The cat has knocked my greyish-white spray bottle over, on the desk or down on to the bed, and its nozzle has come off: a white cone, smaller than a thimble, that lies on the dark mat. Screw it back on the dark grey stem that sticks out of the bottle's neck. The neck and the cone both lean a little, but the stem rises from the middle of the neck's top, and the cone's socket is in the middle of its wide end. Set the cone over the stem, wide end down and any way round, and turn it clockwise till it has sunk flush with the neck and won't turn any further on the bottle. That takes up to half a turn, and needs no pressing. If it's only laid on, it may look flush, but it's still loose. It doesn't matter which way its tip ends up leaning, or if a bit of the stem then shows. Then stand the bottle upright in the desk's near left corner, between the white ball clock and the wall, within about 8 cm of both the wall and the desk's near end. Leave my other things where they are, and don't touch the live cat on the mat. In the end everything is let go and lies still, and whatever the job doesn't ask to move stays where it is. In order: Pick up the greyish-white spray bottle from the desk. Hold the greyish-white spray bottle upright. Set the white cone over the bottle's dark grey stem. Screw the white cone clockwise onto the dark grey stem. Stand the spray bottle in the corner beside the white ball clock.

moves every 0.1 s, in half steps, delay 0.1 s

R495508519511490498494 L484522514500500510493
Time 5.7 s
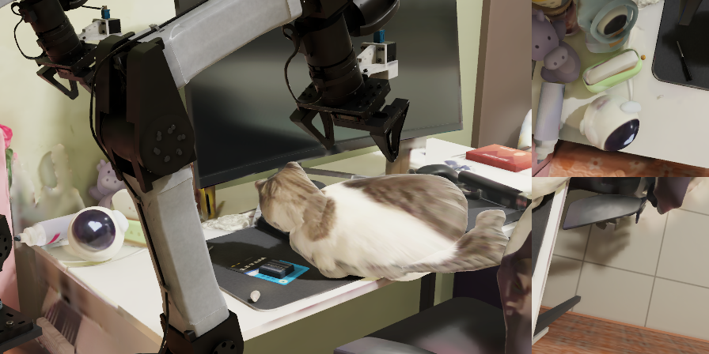C517 R530566492531588536576499435095 L425566580530589534576500434095

R490516539521478493494 L470546526501502518493
R489514541523478494500 L469550527501502520500
R482512550528468488492 L463558530500504524492
R477516557532462487492 L462558532502508527492
R478516549528466488500 L465550527502506523500
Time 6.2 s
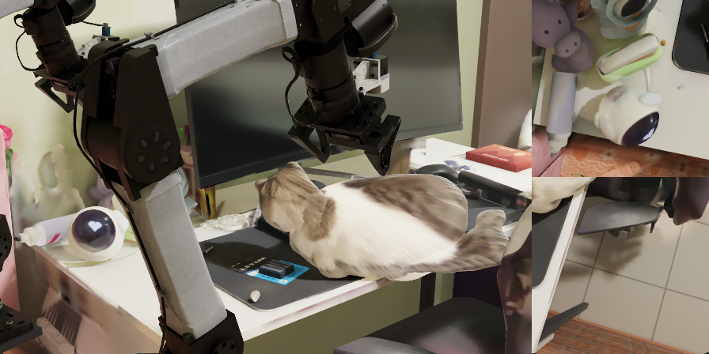C517 R528572496528585545582504443084 L421574583521592533575506434083

R473518554530462489493 L463556528500508524492
R470522562532456487493 L461560530500508526493
R471520552528462488500 L468550525500506522500
R469522554530458487492 L467558527498508522493
R466522557535456485492 L465560529500508522493
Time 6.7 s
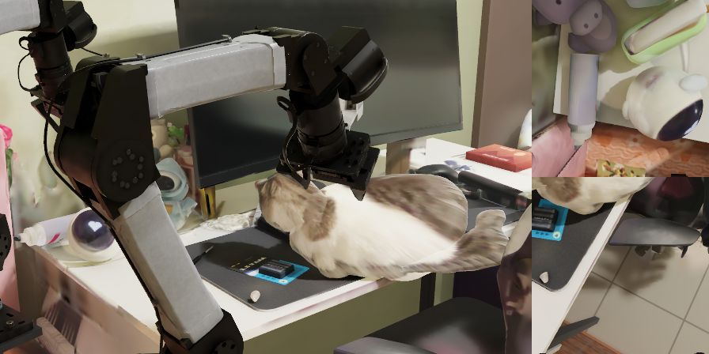C517 R523583502518578559591508460074 L415586587509595530571515431073

R470516548529462486500 L470550524499506518500
R467518551530458487493 L472554524499506518500
R466520557535454485493 L474554526500506514500
R468518548529462486500 L476546521500506512500
R464522549530458487493 L476550521498504510495
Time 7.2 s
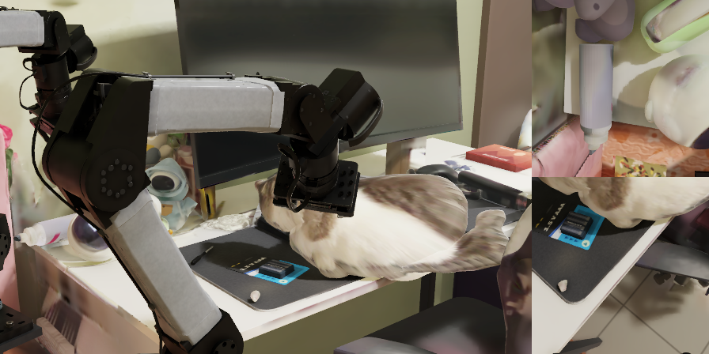C517 R517593508507570572598510482062 L410596591500596528567521429068

R463520555535454483493 L478550523501504506495
R468516546530462487500 L481542519
R464522549530458487492 L481546519
R465524553535456485492 L482546523
R467522543530462489500 L483540518
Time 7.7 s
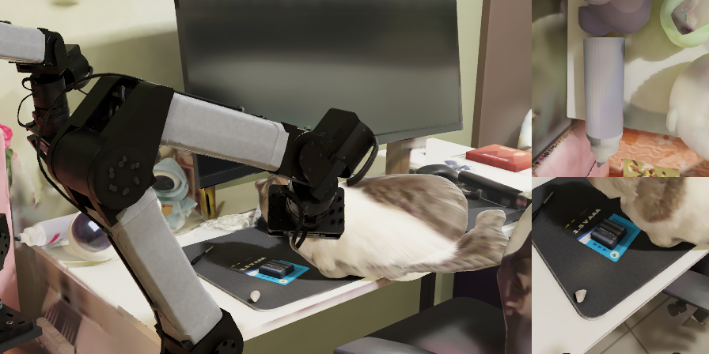C517 R512602515494560580600506503050 L406605594498596528566522428064

R467528543528462488493 L483544518
R466526547530460487493 L485544520
R467528543528462488500 L485542518
R469540540524466488495 L482552511496502501500
R473540540525468486495 L479558505493504503500
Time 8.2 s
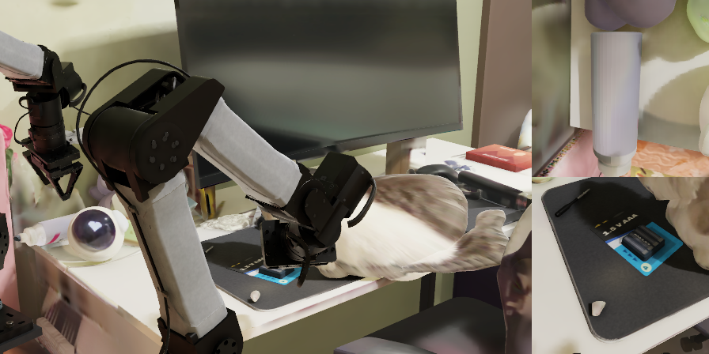C517 R506614521478552583597503523041 L402613597496596528566523429064

R478524533520474487500 L484548499494504501500
R481526529518482491500 L492530499494504501500
R485520530518486491500 L500510500
R484524526515488494500 L502504500
R483524518508490501500 L502504498
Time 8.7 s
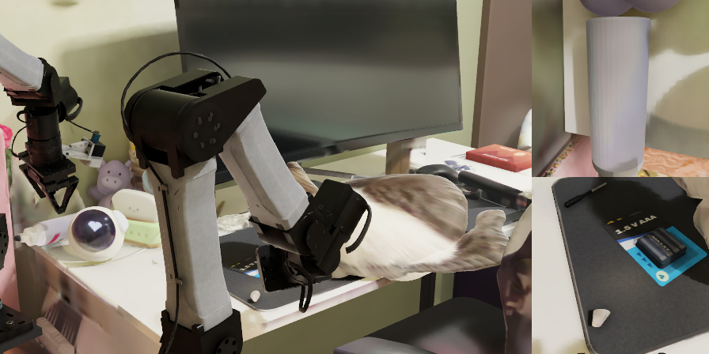C517 R503624526472548583594497534037 L400619597495596526565523428064

R484514512506494503500 L502504498
R480514509503494505500 L502504498
R479516505501494508500
R481516503499496508500
R483514503499496508500
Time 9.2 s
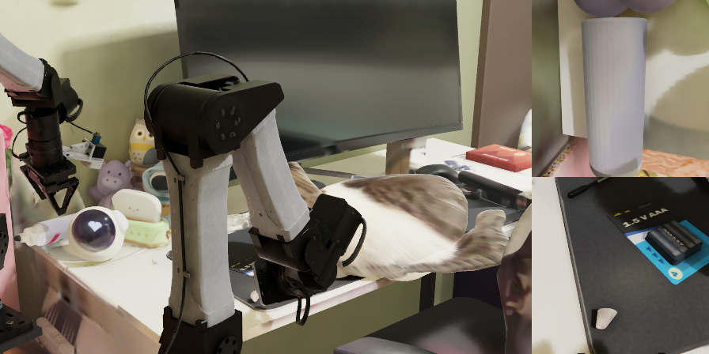C517 R502628527470548583593497535037 L400620597496597525564522427064

R482514501499496508500
R482516501498496510500
R482516499498496510500
R484508501499496508500
R486502502501496506500
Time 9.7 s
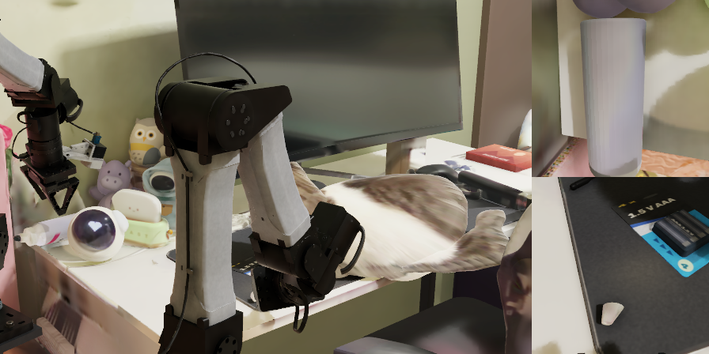C517 R501631527469548582593500536037 L400620597496597525564522427063

R486500502501496506500
R488500502501496504500
R486500500501496506500
R486502500499496506500
R488500500499496506500
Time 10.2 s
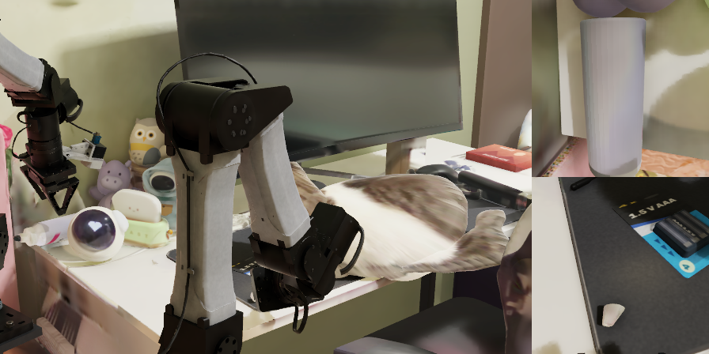C517 R500631527469548582593500536037 L400620597496597525564522427063

R490500500
R494500499
hold
hold
hold
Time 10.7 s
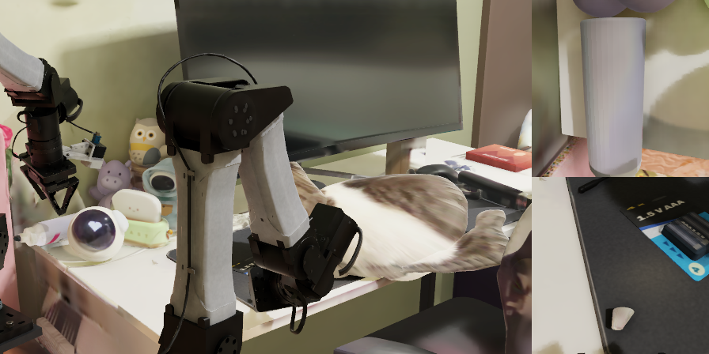C517 R499631527466547581593502537037 L400620597496597525564521427063

hold
R505502519503506496500 L498516512504500499500
R508504536505510493500 L496530524509500497500
R505508545505512495500 L492548523506500499500
R505510545505516497500 L491560517
R513504534505516497500 L496546510
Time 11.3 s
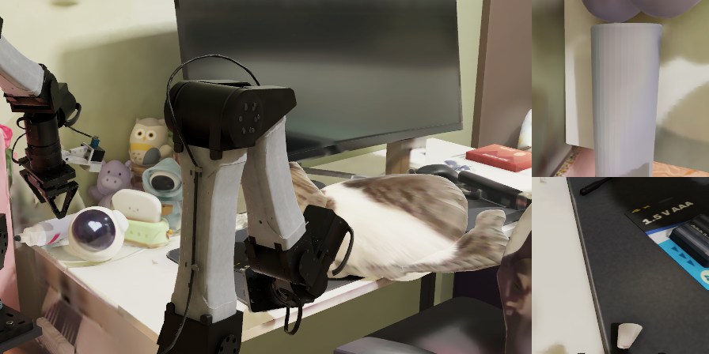C517 R496634531465547581593504537037 L399624600496597526565522428063

R509504530502514498494 L496538510
R508506528502512500494 L498532512
R506506523502510500500 L497530506
R511506518503510496500 L498532500500502500500
R518500515505508495500 L498528498498502500500
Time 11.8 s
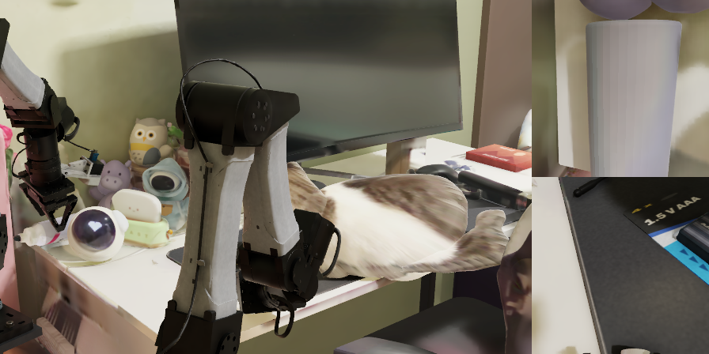C517 R494637535466547582594508534032 L398630601496596526565523428063

R516500513505508493500 L497530495
R517502511503506492500 L497528493
R515504508503506492500 L499520492
R513508506501506492500 L501514494
R512512504501506494500 L501512494
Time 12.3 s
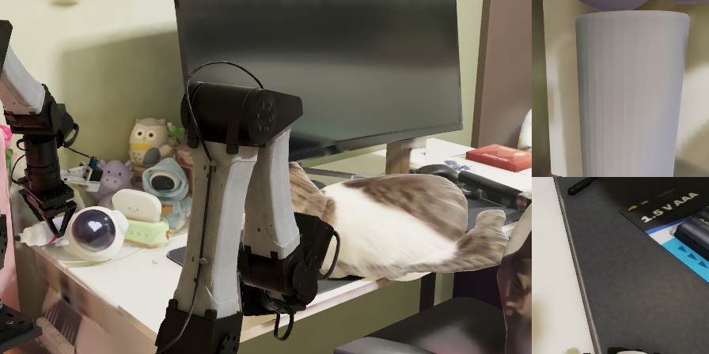C517 R494638535467547582594509533032 L397633601496597526565522428063

R512510504501506494500 L501512494
R512508502501506494500 L501512492
R510508500499506496500 L501510494
R510508500499506496500 L500506498
R510508500497506495500
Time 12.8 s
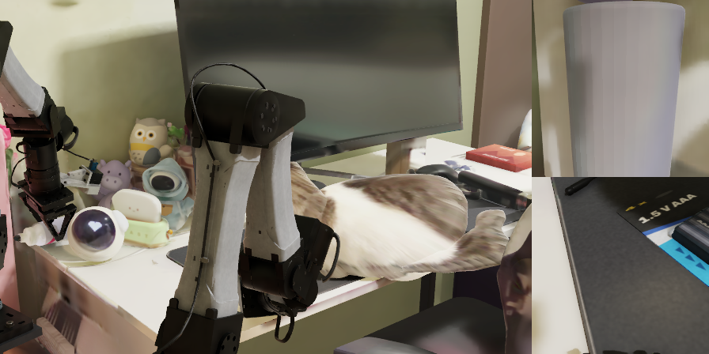C517 R495639536467546583594508533032 L397634601496597525565522427063

R510508500497506495500
R508508499497506495500
R507508497496504497500
R505508497
R505506497
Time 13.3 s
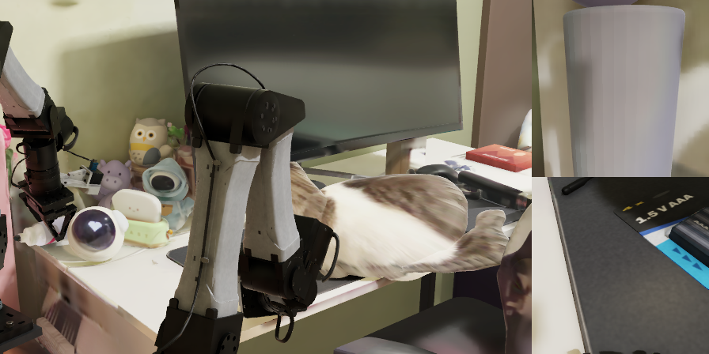C517 R495639536469546583594506532032 L397634601496596526565522427063

R505506497
R503506496
R503506496
R503506496
R503506496
R500506498
R500506498
R500506498
R500506498
R500504498
R502504498
R502504498
R500504500498502500495 L500500498498500500495
R500504500498502500495 L500500498498500500495
R498504498498500502490 L500498498498500500490
R498502498500500502490 L500498500500500500490
R495502495499498504490 L500496500500500500490
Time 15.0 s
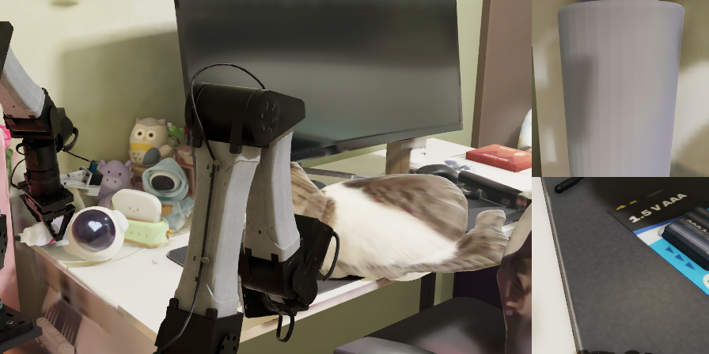C517 R496639537471547583595504531022 L397635600496597525565521427053

R491502494499498504491 L500496502500500500490
R489502494499496504492 L499496504502500500490
R489504494499496504493 L499496506502500500490
R491504494499498504495 L499496506502500500490
R491504494499498504495 L499496506502500500495
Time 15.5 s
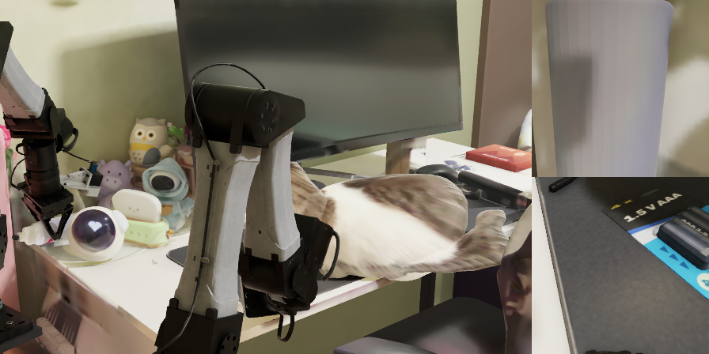C517 R497639537472547584595504530015 L397635600496597524565521427041

R491502494499498504505 L499496506502500500495
R493480495 L504476501502500500495
R493460495497498504500 L507458497502500500505
R495458495484496497500 L511440494
R500456502480492489500 L513426492
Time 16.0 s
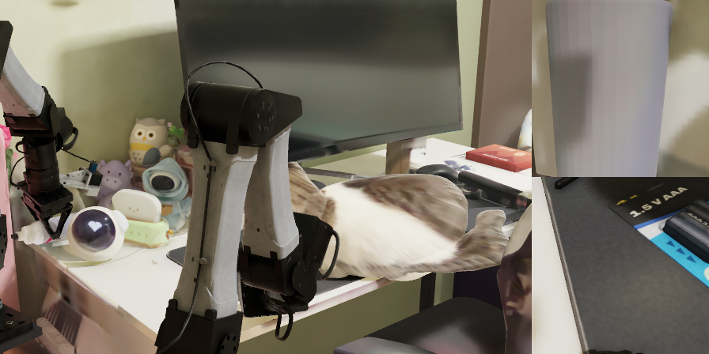C517 R495639534470550581595508530015 L397634599496597522565519426040

R510458516479490478500 L518410489506498501500
R511460522480488473500 L523402481
R511464522484488473500 L522408479
R513462522486488471500 L520408475
R516458525489488470500 L517408468
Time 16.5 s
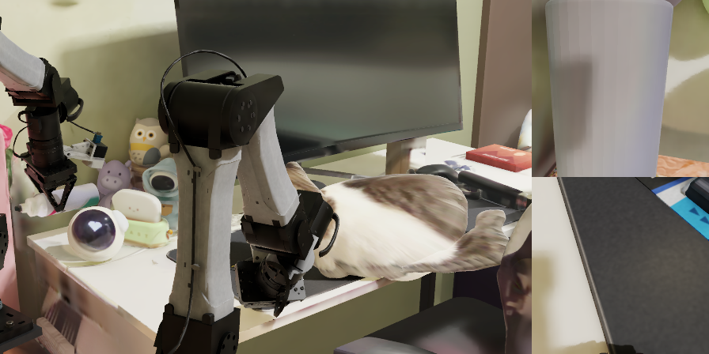C517 R494639532469569565594512531015 L401619598497597524564521426040

R518458525489488470500 L519406469
R518458525485486467500 L527410458502488500500
R520458527481486467500 L535418447502482500500
R517458531488488472500 L529440448500482500500
R518466529488488472500 L532462440500472500500
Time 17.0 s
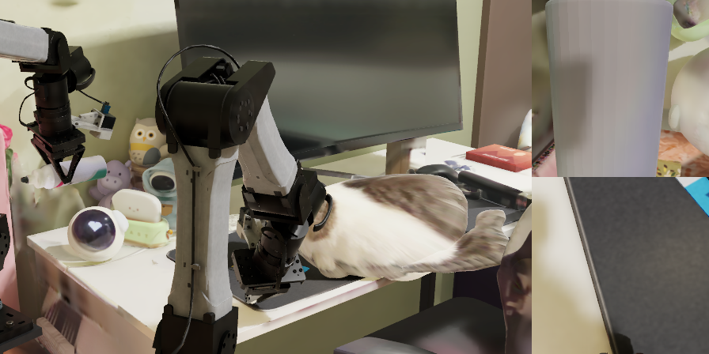C517 R495637532474584548593509536015 L407604593496597524565521427040

R517472523486488473500 L537478435502462500500
R518468529488488474500 L539484435504458501500
R519464535490486474500 L541488432506454501500
R519464535488486474500 L535494431504448503500
R517466535490486476500 L531498434504450503500
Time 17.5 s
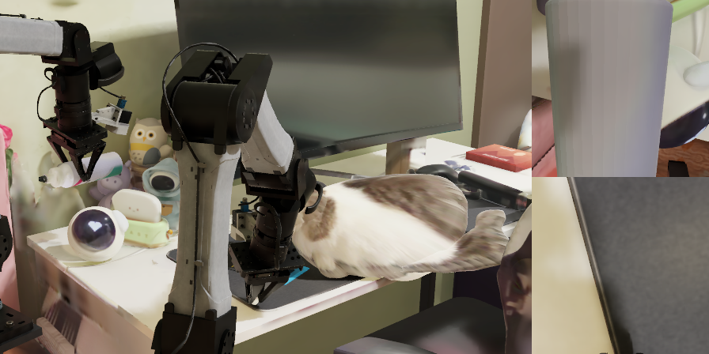C517 R496637530480594528592507539015 L418600581493597522575520437040

R515466533488486476500 L531498432504448503500
R515466531486488473500 L531498432506444503500
R515468533488488476500 L529498436506448503500
R515468531486488475500 L530506438505446505500
R516470527484488475500 L532512442505442505500
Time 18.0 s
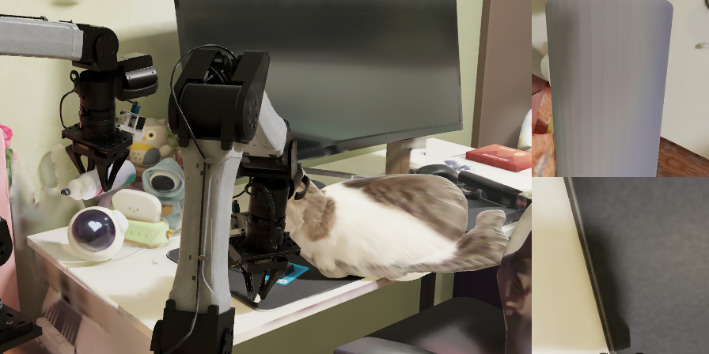C517 R497637531489599509590506544015 L428601568488597519587519455040

R516470529485488477500 L530512450507448505500
R514470527485488477500 L530520454508448503500
R514470525483488477500 L528530454508446503500
R512470526485488477500 L525534457508450503500
R510478528493490483500 L525548457506452503500
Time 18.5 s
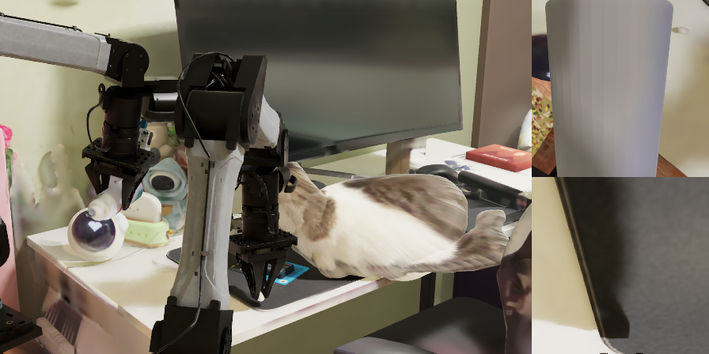C517 R498636531500599489587506549015 L437606557482597516595521479040

R508484528498494486500 L523558457506452503500
R510490528502496488500 L523568457506454503500
R508486536508496489500 L513548470504464503500
R506482539511496492500 L503526484506474501500
R504476541515496494500 L493506495506484501500
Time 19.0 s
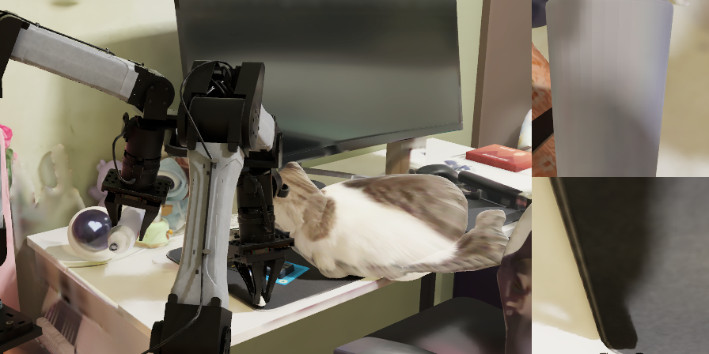C517 R498638529505597478586507551015 L443617550478597512597522500040

R503476543517496495500 L488502496503490505500
R504478541517498495500 L484502497503494507500
R504478541517498495500 L483502495503496507500
R502480537517498497500 L483502495503498507500
R503486529513498496500 L484500497501500506500
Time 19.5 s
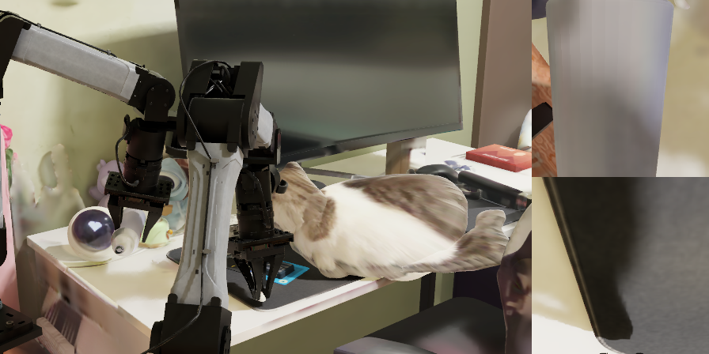C517 R498636532507598479585505552015 L444617550478597512598521506040

R503490519511498498500 L490496500
R502490514508500499500 L492494501
R501492508 L494496501
R501490506 L496496501
R499490504 L498496502
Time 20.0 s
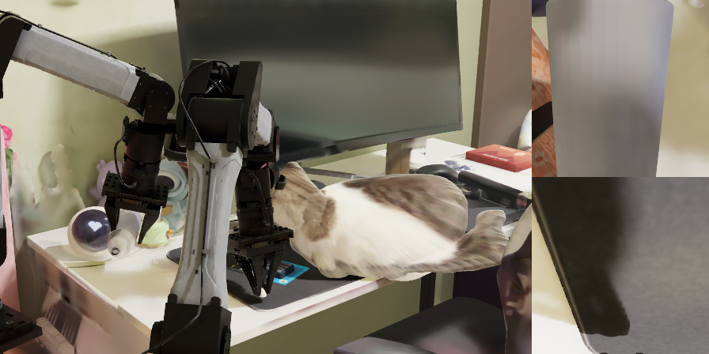C517 R499636534508598483585502552015 L442618549476596512597523506040

R500492502
R500494502
hold
hold
hold
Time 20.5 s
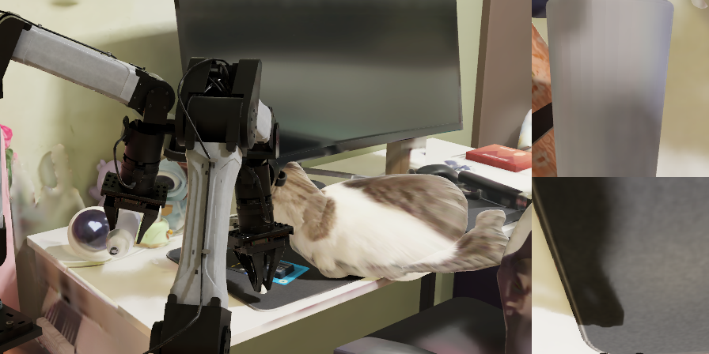C517 R499635535508598485585501552015 L442618549475596512597524506040

hold
R502510498498498498500 L504522499501494496500
R505518497 L509548497501486492500
R503524496 L511566496501484492500
R501526494 L517572497502482488500
R500530488 L522568500502486488500
R500532486494500501500 L522568500501488492500
R500530486492500501500 L521558497499492494500
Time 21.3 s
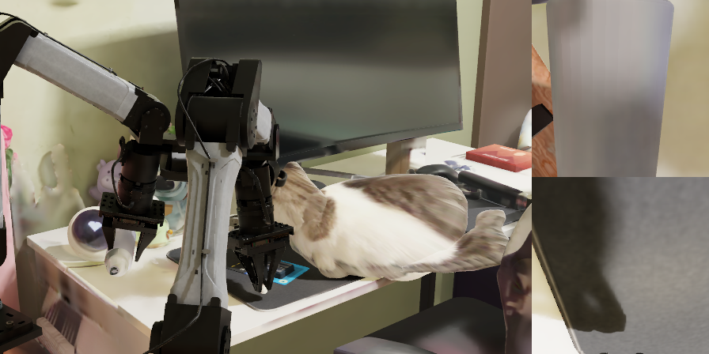C517 R499636536509599487585499552015 L441627549477596513597522512040

R498526486492500501500 L519546497499494494500
R499526484492500501500 L515536496499496494500
R499526484492500501500 L513532496497496495500
R499526484492500501523 L509528495496496497500
R499524482490500500523 L507524495
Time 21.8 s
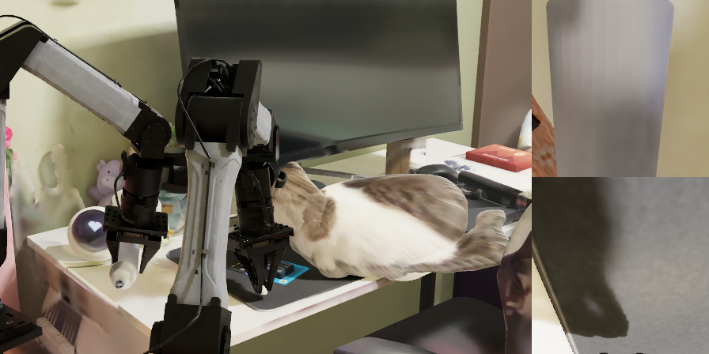C517 R499636536509599488585499552019 L442631549479597514597519514040

R499522484492500501515 L505522495496496499500
R500518488492500501500 L505522493496496501500
R499514492494500501500 L503522492496496501500
R501508496 L503518494
L503510494
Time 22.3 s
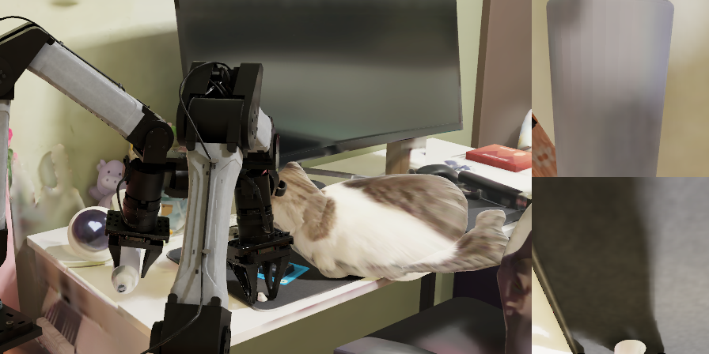C517 R499639534508598484585501552037 L443634549478597513597520514040

L505502497
R500488498
R501480496
R500472498
R502464502
